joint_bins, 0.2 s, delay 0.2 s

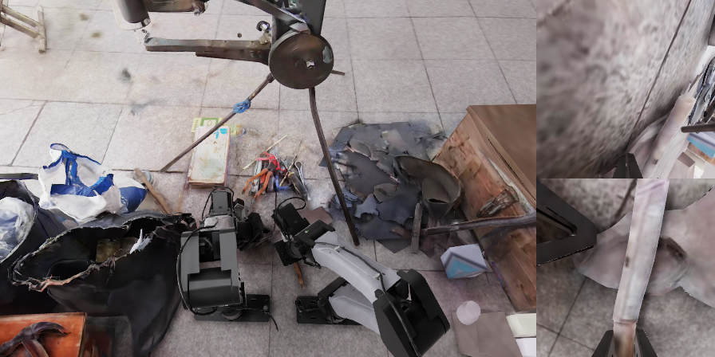R joints 37 61 29 -42 3 10, 156 -19 27, 23 13 -96, 46 -89 -1, 17. L joints 8 79 23 -21 47 -26, 211 44 16, 24 -70 -67, 36 -57 74, 0. Camera -154 39 933, 52 1 -86, 3 -100 0

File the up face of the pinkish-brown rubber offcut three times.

129 128 128 125 130 128 0 128 128 128 129 128 128 0
